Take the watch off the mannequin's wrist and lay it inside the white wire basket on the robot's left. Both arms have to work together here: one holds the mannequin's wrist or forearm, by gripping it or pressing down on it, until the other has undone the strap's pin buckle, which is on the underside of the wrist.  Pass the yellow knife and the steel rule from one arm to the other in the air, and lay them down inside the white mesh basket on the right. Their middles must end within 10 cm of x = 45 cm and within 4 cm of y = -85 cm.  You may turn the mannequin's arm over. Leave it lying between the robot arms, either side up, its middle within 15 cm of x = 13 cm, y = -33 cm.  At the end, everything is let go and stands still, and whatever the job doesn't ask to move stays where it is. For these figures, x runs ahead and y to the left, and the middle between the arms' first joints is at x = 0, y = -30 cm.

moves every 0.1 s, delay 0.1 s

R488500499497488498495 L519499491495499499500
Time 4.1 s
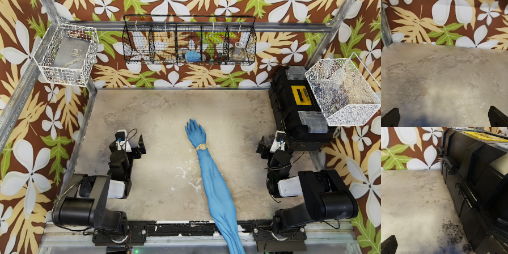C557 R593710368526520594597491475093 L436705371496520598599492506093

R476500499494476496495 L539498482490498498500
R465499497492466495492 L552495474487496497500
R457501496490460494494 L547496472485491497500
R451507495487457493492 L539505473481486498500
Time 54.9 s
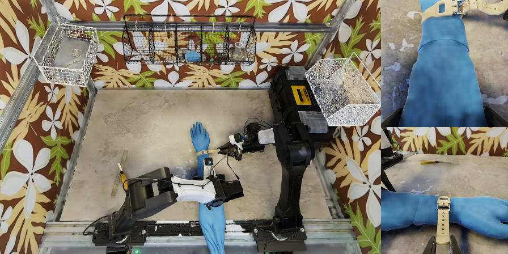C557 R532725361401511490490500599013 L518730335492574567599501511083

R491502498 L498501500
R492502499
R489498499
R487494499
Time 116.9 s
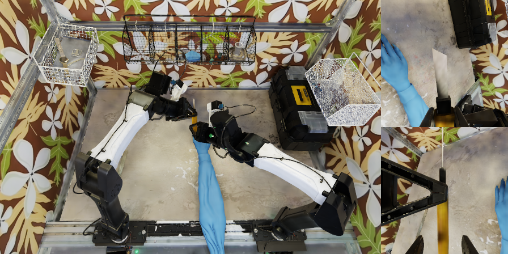C557 R503673358443553563578559520038 L506668372576562520565428477021

R497503505
R498502503
R499500502501500501495
R499500502501500501495
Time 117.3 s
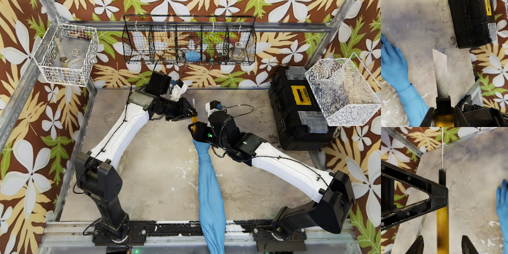C557 R502674359443553563578559521038 L506668372576562520565428477021

R499501502501500501490
R499501502501500501490
R499501501501500500490
R500503501500500500490
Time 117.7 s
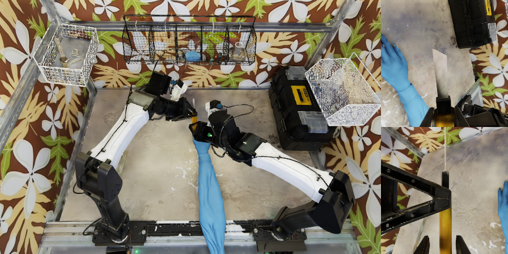C557 R502673359443552564577560521027 L506668372576562520565428477021

R501504500500500499490
R501504500499500499490
R501503499500499499492
R500502499500499499494
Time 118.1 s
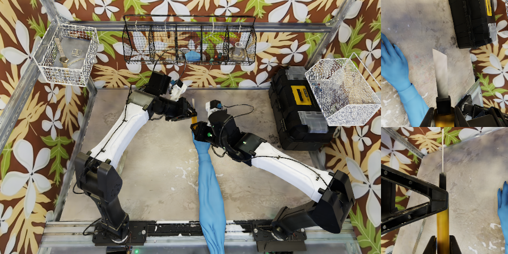C557 R502673360443551564577560521012 L505668372576562520565428477021

R500502499500499499494
R500502499500499499495
R500502499500500499495
R500502499500500499505
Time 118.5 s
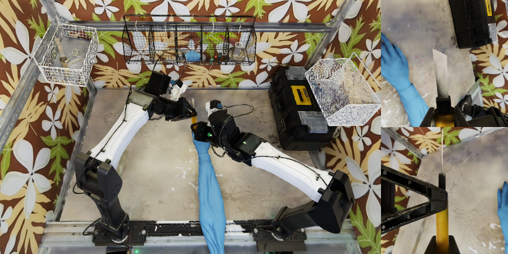C557 R502673360443551564577560521010 L505668372576562520565428477021

R501502499
R501502500
hold
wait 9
L500500500500500500519
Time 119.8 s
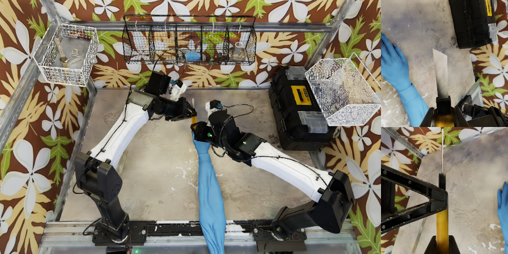C557 R502673360443551564577560521011 L505668372576562520565428477021

L500500500500500500519
L500500500500500500513
R499497501
R499494501
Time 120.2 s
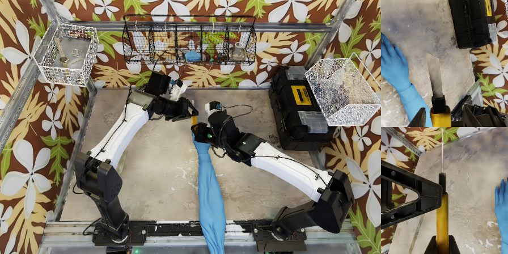C557 R502675359444553563579558521011 L505668372576562520565428477039

R499494501
R499495501 L488492496
R499494501 L475484493500499501500
R499495501 L467478489
R510487495 L459483486499500504500
R522480488501501500500 L459491484498501507500
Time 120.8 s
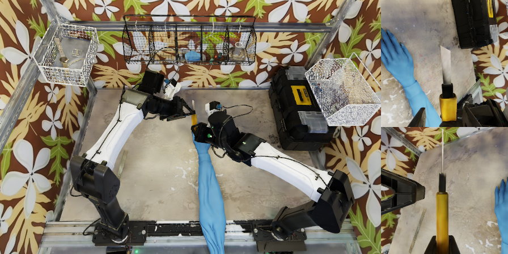C557 R502675359444553563579558521011 L498665372574563521567429478039

R532473481501501499500 L458503482496501510500
R528477483 L471507484495502508500
R532485493500502494500 L471511485495501509500
R537494502498503488500 L468513486495501511500
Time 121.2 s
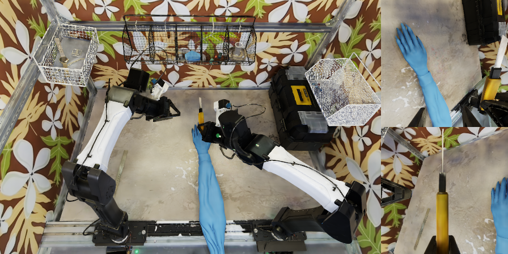C557 R509667356443551565577559521011 L487665369570568520571433480039

R545494507498504485500 L461516486496500513500
R535487504500502489500 L467514488496499512500
R535484503501501489500 L467515486496500512500
R538483503501501487500 L465519484495500513500
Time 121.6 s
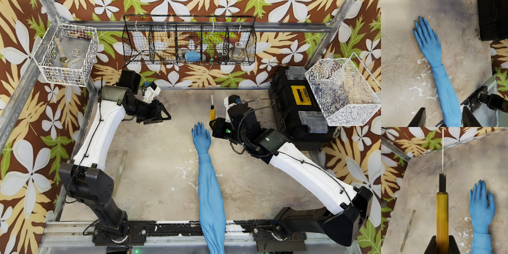C557 R519666359453558566585551516011 L478668367564575519577439482039

R545480506501502486500 L458523484493499515500
R535482503501501489500 L466520486494499512500
R534485501500501488500 L467520485494500512500
R537487501499501487500 L466523483494500513500
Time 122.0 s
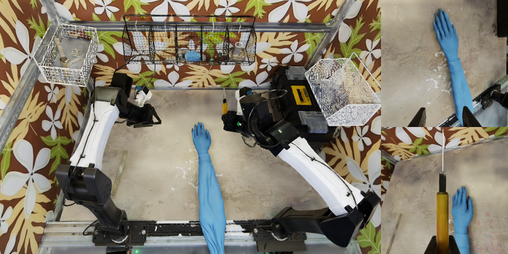C557 R531662363462562568590542513011 L468673365556581518583446485039

R544485505500502485500 L460525483493500514500
R535489504500502488500 L468520485494500512500
R533493504499501487500 L469521485494500512500
R536494505498502485500 L468524483494501513500
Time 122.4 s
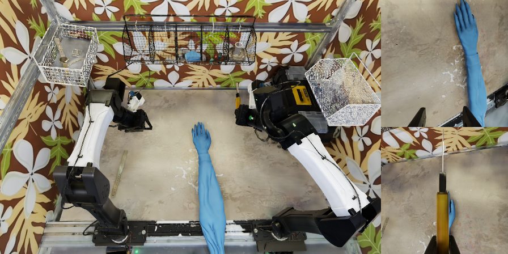C557 R542657365470564570594532510011 L459680363547587515588454488039

R544490509498503484500 L463528482493500514500
R535490506499502487500 L469521485494500512500
R535491504499502487500 L471522486494501512500
R537492504498502486500 L471525486495501512500
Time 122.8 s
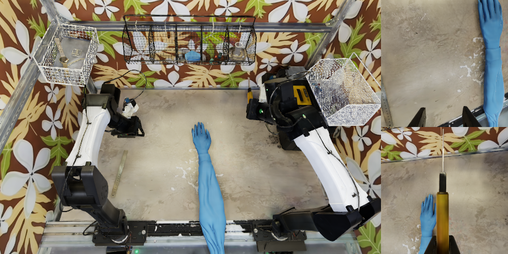C557 R553654369481567571597522506010 L450687360538592512592463490039

R544489508498503484500 L466530484494501513500
R535491506498503487500 L472523487495500511500
R534492504498502486500 L473523489496501511500
R536492503498502486500 L474526489496501512500
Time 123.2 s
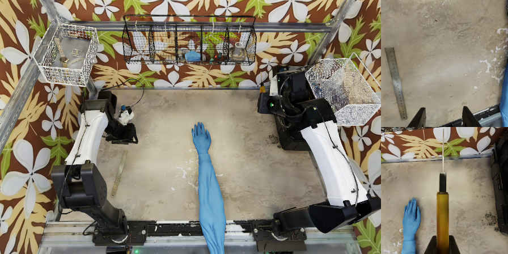C557 R564650372491569572599511502010 L443695356529595507595472491039

R544489507498503484500 L470532486495501513500
R536491505498503487500 L475524489496501511500
R535491504498502487500 L475524490497501511500
R537492503497502487500 L474526490497502511500
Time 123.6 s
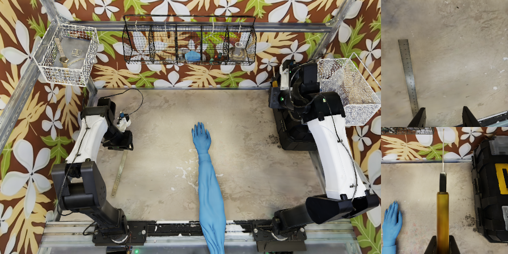C557 R575647375502570572600499498010 L436704353520598504598480491039

R545490506497504485500 L471533487495501512500
R535492504498503488500 L476525489495501510500
R534494503497502488500 L476525490496501511500
R537496502496502488500 L475528490495501511500
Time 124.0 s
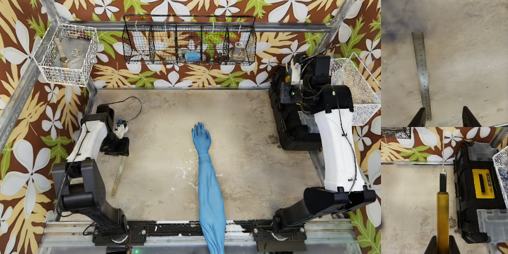C557 R586644378512569571599489494010 L430712351512599502599488490039

R546493504496504486500 L472536486494501512500
R535495502497503489500 L476528488494501510500
R534497501496503489500 L483518492495501507500
R537499500495503489500 L490510495495501505500
